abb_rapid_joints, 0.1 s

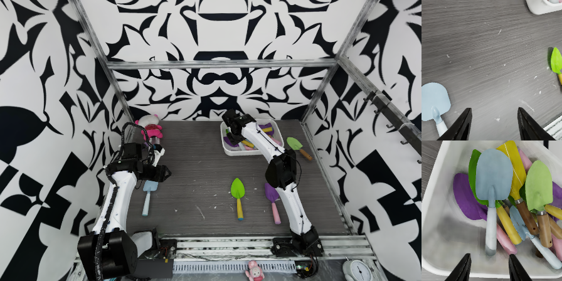R joints 30 140 138 -71 23 1, 501 -96 126, 43 -19 -88, 34 -87 35, 45. L joints 8 68 59 -58 27 17, 269 265 177, 39 -41 -83, -32 -90 29, 55. Camera -118 63 895, 62 -1 -78, -1 -100 0
T_ROB_R: MoveAbsJ [30.1,139.7,138.2,-70.7,22.6,0.9], vmax, fine, tool0;
T_ROB_R: g_MoveTo 44.6;
T_ROB_L: MoveAbsJ [7.8,68.0,58.6,-57.6,27.4,17.5], vmax, fine, tool0;
T_ROB_L: g_MoveTo 55.1;

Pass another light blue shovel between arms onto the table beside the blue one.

T_ROB_R: MoveAbsJ [28.9,145.9,140.0,-66.5,26.1,-2.5], vmax, fine, tool0;
T_ROB_R: g_MoveTo 43.4;
T_ROB_L: g_MoveTo 55.4;
